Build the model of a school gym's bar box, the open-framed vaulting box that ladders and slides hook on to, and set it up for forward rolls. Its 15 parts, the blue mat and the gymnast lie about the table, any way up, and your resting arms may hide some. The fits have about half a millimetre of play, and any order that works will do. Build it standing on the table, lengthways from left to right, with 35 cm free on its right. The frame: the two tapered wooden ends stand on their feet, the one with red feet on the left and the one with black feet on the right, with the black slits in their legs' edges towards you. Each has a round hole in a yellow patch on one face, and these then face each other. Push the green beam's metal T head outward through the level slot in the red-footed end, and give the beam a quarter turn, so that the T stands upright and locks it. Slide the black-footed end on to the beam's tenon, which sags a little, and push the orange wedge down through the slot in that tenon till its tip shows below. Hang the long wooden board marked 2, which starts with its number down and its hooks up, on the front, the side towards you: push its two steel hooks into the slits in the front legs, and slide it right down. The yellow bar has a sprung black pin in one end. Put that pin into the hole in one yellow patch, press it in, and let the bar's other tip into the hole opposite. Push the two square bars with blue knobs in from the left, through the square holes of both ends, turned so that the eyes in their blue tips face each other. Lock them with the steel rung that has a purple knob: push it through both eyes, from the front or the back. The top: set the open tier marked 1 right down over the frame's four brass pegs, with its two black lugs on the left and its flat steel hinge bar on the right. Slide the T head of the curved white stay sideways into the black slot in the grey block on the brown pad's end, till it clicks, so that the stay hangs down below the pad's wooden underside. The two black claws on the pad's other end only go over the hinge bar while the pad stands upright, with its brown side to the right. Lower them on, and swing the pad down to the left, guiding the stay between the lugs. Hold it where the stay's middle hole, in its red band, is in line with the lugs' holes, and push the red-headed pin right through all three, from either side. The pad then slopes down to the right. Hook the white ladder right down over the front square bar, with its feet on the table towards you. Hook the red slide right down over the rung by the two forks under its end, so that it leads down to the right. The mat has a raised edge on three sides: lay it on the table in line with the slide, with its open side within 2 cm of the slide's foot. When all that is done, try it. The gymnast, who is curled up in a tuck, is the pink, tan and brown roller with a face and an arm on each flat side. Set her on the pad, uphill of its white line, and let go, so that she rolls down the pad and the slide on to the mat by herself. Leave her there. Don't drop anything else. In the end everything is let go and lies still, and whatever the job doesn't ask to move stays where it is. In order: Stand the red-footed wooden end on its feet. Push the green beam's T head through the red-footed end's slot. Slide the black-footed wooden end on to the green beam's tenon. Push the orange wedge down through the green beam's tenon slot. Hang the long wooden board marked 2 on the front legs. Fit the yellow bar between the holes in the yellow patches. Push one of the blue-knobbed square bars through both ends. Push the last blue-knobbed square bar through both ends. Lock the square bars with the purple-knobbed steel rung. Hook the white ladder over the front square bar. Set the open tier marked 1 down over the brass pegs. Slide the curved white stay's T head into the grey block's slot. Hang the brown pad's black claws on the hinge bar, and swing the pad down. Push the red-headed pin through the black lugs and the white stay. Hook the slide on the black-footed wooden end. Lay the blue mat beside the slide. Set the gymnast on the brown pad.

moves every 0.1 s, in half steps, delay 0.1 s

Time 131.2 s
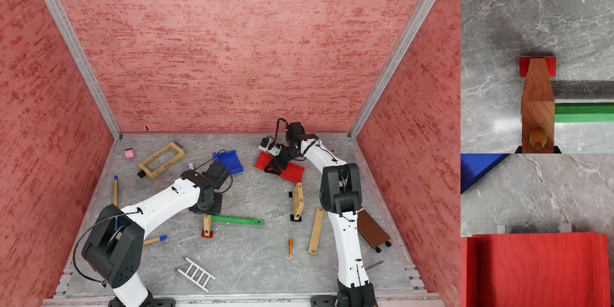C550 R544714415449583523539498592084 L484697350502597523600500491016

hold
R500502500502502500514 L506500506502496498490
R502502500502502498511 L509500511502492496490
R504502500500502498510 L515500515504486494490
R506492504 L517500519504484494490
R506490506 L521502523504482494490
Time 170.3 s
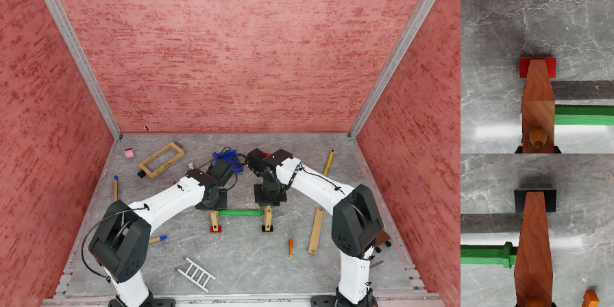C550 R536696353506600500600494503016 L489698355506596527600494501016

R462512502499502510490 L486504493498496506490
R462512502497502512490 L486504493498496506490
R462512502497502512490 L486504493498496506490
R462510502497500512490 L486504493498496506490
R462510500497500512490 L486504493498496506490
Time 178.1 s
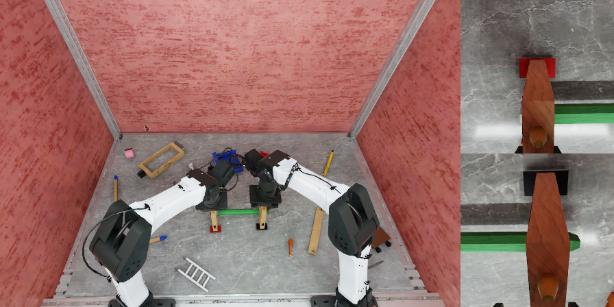C550 R530698352497600496600503503042 L489698355503596528600496504016

R531480528517504487500 L506506502500504508490
R531468528517504487500 L504506502500502508490
R531456528517504487500 L504506502500502506490
R535440524515504485500 L504504502500502506490
R539430516513504485500 L504504502500504506490
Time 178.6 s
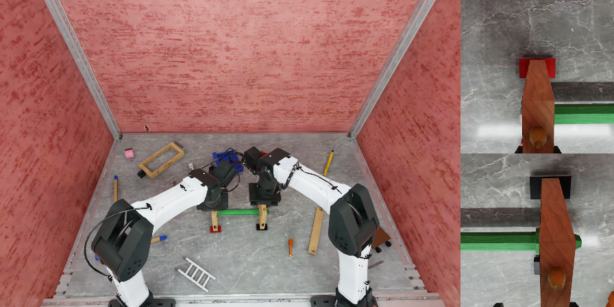C550 R530696353496600497600504503042 L489698355502596528600497503016

R564432502505506484500 L504504502500504504490
R585436491497508484500 L504504502500504504490
R606450472487512485500 L504504502500504504490
R618452466485514489500 L504504502500504504490
R610458464486514493500 L504504502500504504490
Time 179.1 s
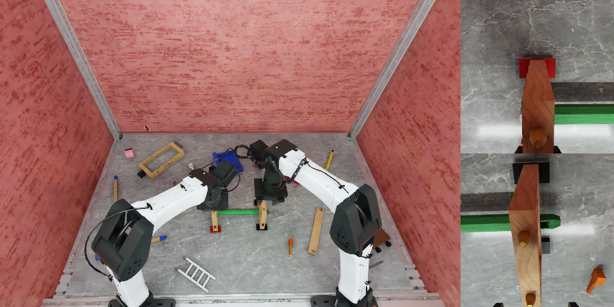C550 R535688352497600491600503500042 L489698355501596528600497504016

R605482452480512493500 L504504502500504504490
R599504445474512493500 L504504502500504504490
R589514449476510491500 L504504502500504504490
R577518456480508491500 L504504502
R562516463486506491500 L504504502500504504490
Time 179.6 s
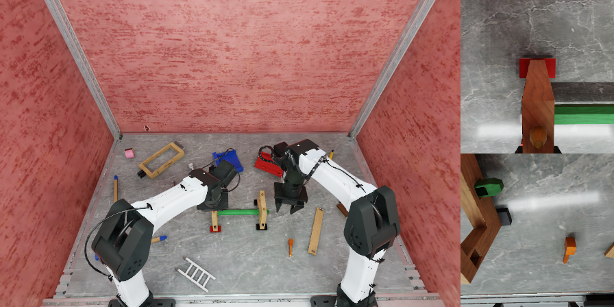C550 R548689345493596475599504490042 L489698355501596528600497504016

R556516469490504491500 L504504502500504504490
R551512477492504492500 L504504502500504504490
R547508487498504492500 L504504502500504504490
R542506492501502490500 L504504502500504504490
R540508492501500488500 L504504502500504504490
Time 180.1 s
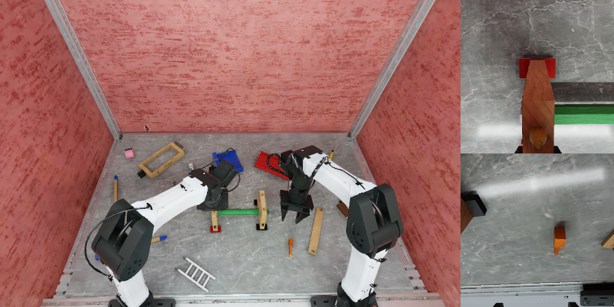C550 R553695339490592463599505486042 L489698355501596528600497504016

R538508492501500488500 L504504502500504504490
R540510492501500488500 L504504502500504504490
R540514492499502486500 L504504502500504504490
R540512492499500486500 L504504502500504504490
R538508494501500486500 L504504502500504504490
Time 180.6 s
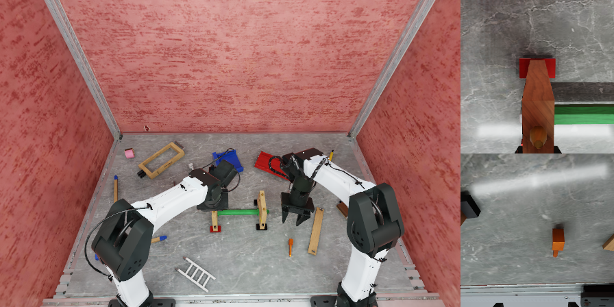C550 R554697338489591461599506485042 L489698355501596528600497504016

R538506494501500486500 L504504502500504504490
R538504496501500484500 L504504502500504504490
R538502496501500484500 L504504502500504504490
R538502496501500484500 L504504502500504504490
R538502496501500484500 L504504502500504504490
R538502496501500484500 L504504502500504504490
R538502496501500484500 L504504502500504504490
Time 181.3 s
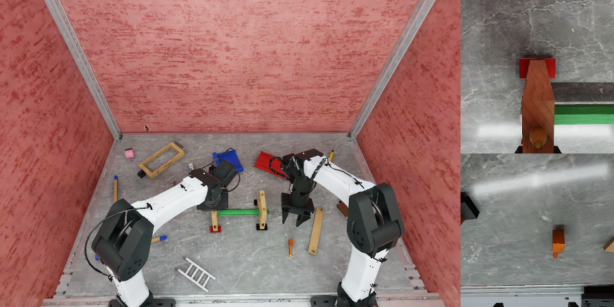C550 R554697337488591461599506484042 L489698355501596528600497504016

R536502496501498484500 L504504502500504504490
R528498496503498486500 L504504502500504504490
R520496495503498490500 L504504502500504504490
R516494495502498492500 L504504502500504504490
R514494497502498492500 L504504502500504504490
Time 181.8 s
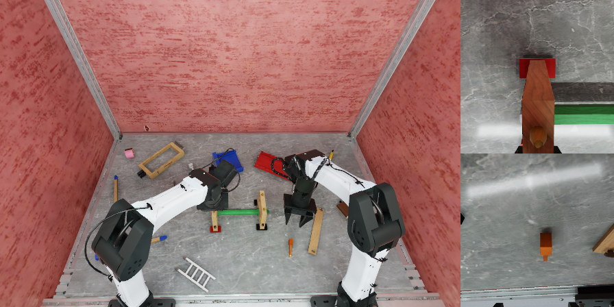C550 R557698337491591460599503484042 L489698355501596528600497504016

R514492497502498494500 L504504502500504504490
R514492497502498494500 L504504502500504504490
R514492497502498494500 L504504502500504504490
R512492497502498494500 L504504502500504504490
R512492497502498494500 L504504502500504504490
R512492497502498494500 L504504502500504504490
R512492497502498494500 L504504502500504504490
R512492497502498494500 L504504502500504504490
R512492497 L504504502500504504490
R508492496 L504504502500504504490
R506494496 L504504502500504504490
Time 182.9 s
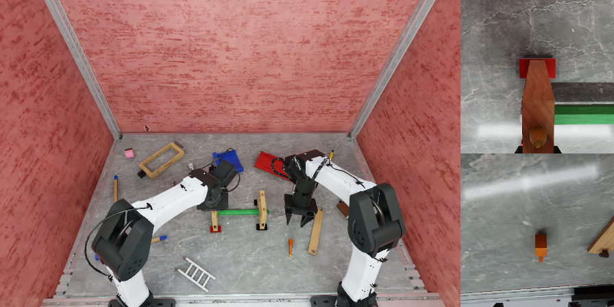C550 R558698337493592461599501485042 L489698355501596528600497504016

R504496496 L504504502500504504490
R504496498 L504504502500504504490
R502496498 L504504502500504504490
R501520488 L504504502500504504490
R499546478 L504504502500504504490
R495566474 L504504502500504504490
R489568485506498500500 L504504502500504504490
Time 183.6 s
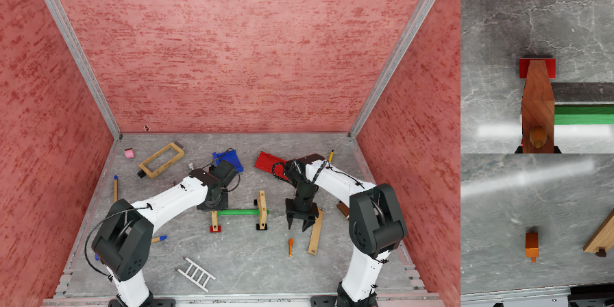C550 R560702333495590458599498485042 L489698355501596528600497504016

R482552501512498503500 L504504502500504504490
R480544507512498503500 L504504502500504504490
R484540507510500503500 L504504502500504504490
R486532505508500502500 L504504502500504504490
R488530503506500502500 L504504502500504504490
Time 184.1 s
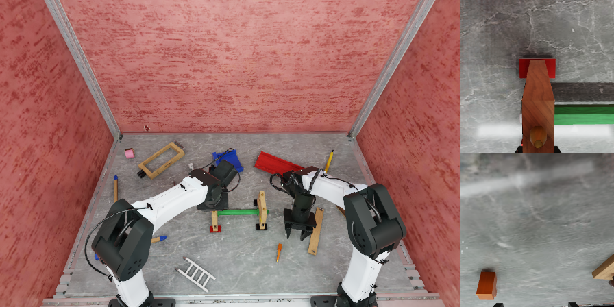C550 R559711330496591459599498486042 L489698355501596528600498504016

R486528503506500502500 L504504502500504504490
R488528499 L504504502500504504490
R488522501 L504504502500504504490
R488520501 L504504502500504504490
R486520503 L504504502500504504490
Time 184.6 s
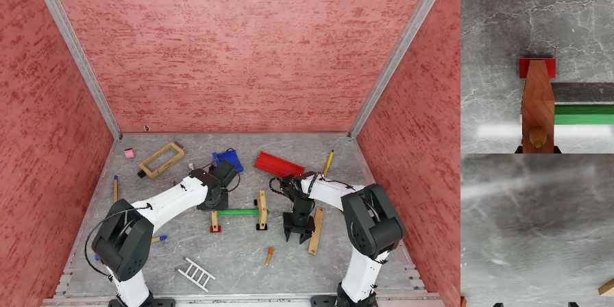C550 R559715329495592460599499486042 L489698355501596528600498504016

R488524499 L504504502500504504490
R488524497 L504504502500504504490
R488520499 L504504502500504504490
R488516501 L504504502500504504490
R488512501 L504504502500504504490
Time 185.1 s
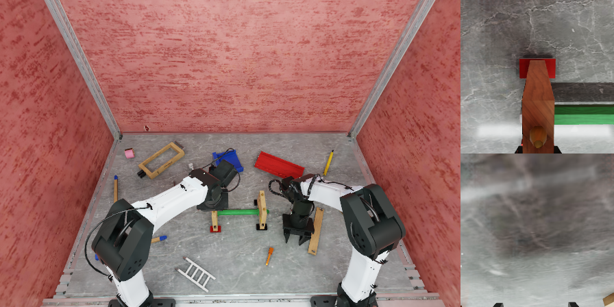C550 R559717328495592461599499486042 L489698355501596528600498504016

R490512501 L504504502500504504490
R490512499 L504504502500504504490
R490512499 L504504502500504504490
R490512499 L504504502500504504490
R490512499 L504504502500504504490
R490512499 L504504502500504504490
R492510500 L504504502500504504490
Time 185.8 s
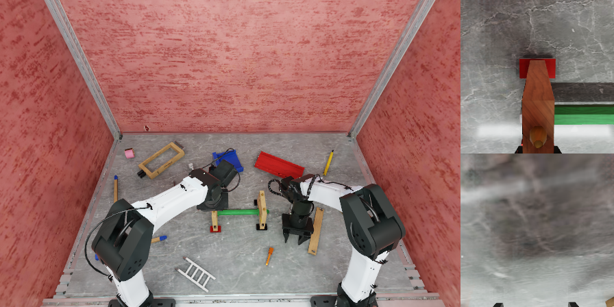C550 R558717329495592462599500486042 L489698355501596528600498504016

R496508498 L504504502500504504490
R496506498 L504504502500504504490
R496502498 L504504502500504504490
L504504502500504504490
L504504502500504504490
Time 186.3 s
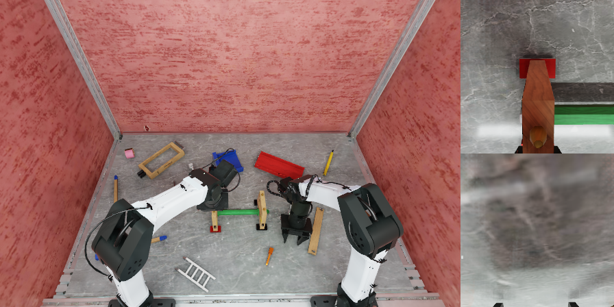C550 R558718329495592462599499486042 L489698355501596528600498504016

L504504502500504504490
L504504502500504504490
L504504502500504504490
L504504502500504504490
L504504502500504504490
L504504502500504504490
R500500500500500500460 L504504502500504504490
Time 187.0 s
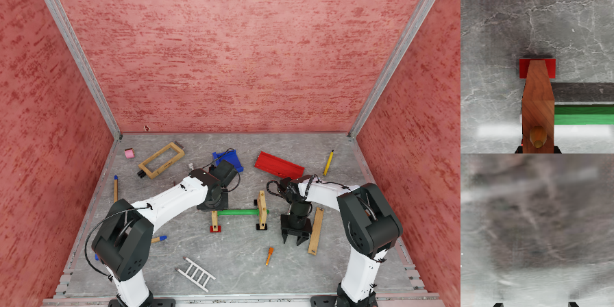C550 R558718329495592462599500486042 L489698355501596528600498504016

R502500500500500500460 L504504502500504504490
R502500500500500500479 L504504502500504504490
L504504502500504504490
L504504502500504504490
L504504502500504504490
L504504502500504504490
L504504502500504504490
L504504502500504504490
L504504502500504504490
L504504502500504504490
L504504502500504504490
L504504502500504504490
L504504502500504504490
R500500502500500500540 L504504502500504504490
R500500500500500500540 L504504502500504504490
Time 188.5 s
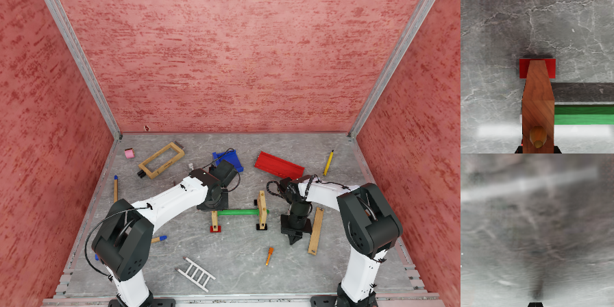C550 R558718328495592461599500486007 L489698355501596528600498504016

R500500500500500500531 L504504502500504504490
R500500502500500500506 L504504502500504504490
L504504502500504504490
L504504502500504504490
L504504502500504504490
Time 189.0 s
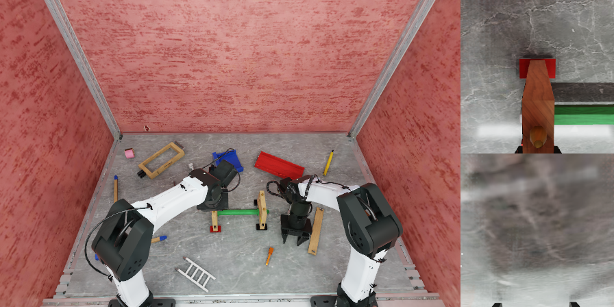C550 R558718328495592461599500486044 L489698355501596528600498504016

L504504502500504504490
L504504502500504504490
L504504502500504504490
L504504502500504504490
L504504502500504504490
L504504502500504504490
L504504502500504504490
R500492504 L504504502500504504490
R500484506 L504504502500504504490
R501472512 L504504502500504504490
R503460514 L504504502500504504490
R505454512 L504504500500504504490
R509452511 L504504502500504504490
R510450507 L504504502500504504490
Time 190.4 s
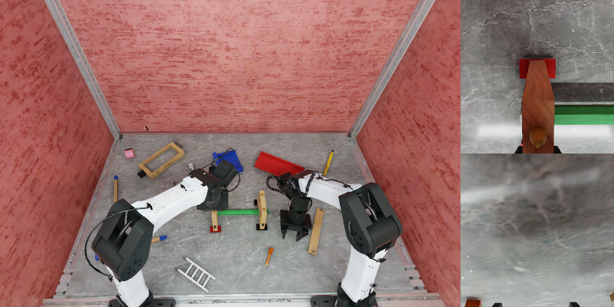C550 R557714332494592462599500486044 L489698355501596528600498504016

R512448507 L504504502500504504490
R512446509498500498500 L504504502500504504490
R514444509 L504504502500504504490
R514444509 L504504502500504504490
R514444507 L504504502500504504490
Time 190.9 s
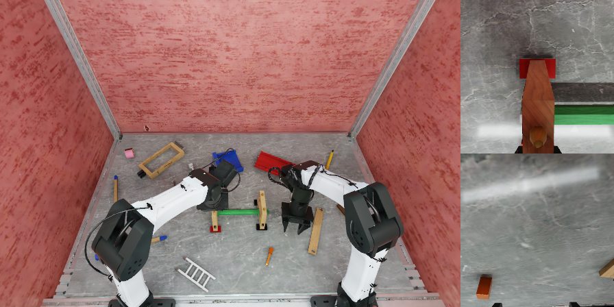C550 R557708335494592462599501485044 L489698355501596528600498504016

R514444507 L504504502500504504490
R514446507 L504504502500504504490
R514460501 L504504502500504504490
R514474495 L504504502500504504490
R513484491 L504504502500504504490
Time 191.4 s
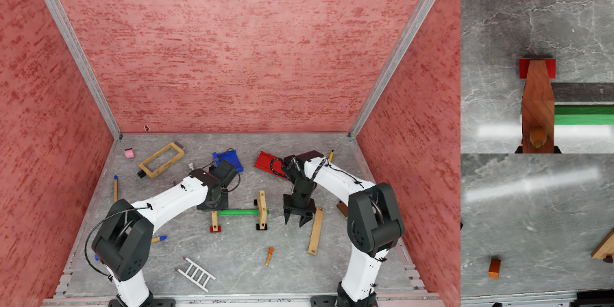C550 R557699338493592462599501484044 L489698355501596528600498504016

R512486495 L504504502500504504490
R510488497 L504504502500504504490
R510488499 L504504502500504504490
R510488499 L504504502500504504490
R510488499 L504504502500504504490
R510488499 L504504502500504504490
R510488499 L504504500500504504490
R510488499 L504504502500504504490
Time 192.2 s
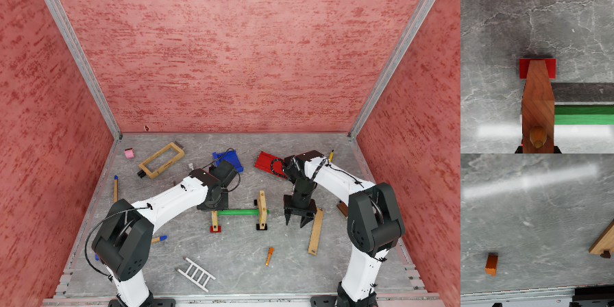C550 R558699337493592461599500485044 L489698355501596528600498504016

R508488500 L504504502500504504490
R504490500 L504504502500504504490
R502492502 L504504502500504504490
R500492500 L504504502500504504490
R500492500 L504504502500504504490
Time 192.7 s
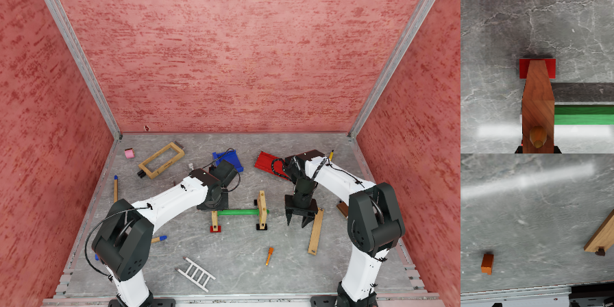C550 R559698337495591460599499485044 L489698355501596528600498504016

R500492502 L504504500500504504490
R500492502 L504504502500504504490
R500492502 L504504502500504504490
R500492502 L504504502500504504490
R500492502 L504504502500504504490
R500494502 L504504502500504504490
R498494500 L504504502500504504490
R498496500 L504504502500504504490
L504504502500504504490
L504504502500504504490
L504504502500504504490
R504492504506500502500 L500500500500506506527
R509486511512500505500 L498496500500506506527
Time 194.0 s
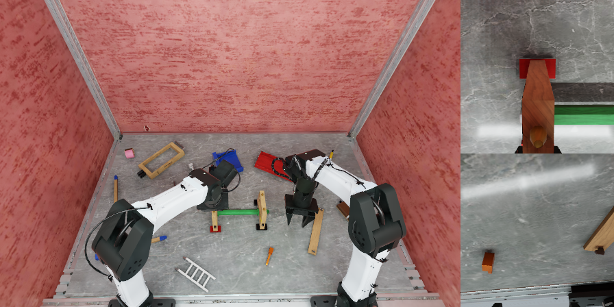C550 R559698337494592461599500485044 L489698355501596528600498504018

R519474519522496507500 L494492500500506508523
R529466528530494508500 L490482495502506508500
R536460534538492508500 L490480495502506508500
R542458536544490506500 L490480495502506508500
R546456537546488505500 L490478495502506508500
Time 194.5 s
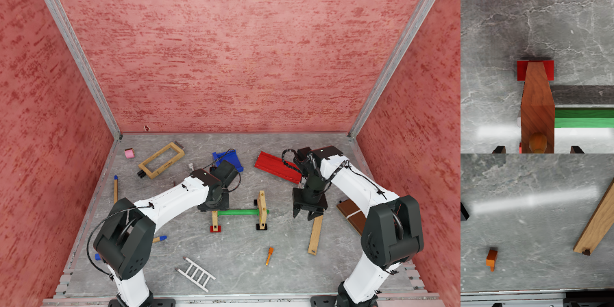C550 R563689341490597476599507487044 L490699355501596528600498504042

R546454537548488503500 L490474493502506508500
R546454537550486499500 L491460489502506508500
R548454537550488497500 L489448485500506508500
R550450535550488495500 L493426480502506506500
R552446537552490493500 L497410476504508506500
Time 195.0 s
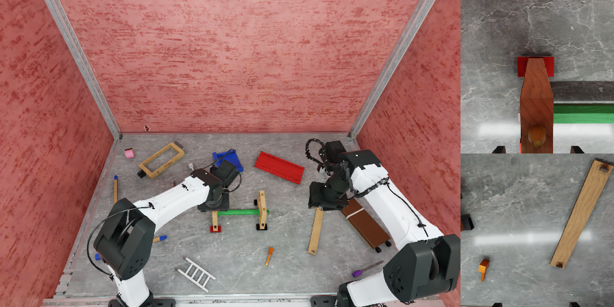C550 R572678343489599502599511494044 L490698355501596527600498504042

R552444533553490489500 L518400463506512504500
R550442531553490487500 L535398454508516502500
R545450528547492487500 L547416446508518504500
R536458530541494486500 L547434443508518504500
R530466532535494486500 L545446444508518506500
